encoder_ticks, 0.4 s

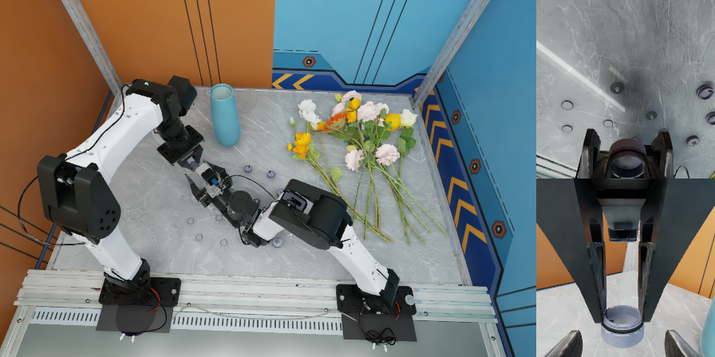R joints 63 134 62 81 18 -9, 298 181 127, 69 70 16, 70 -71 12, 59. L joints -17 99 91 -80 8 -63, 302 190 158, 0 -15 -99, 72 -68 10, 24. Camera -139 -12 837, 51 0 -86, 3 -100 2
2769,3569,2754,2972,2252,1943,59,1856,3171,3084,1143,2138,1329,24

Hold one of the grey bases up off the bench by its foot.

2769,3569,2754,2972,2252,1943,60,1849,3162,3065,1157,2137,1326,10
